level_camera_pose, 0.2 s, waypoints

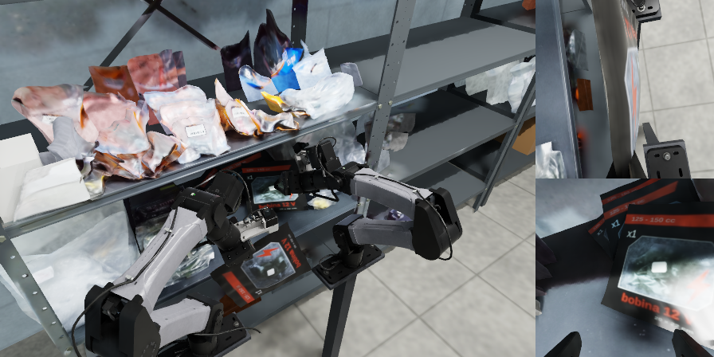R 57 712 896, -59 56 57, 80 33 50, 72. L -48 686 592, 39 89 25, 41 8 -91, 3. Camera 856, 0 61 79, 100 0 0
R514678474441556557580533550072 L488672398539589525541508409003

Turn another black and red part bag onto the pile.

R510677481444546569572567515072 L483674400527592528539516410000
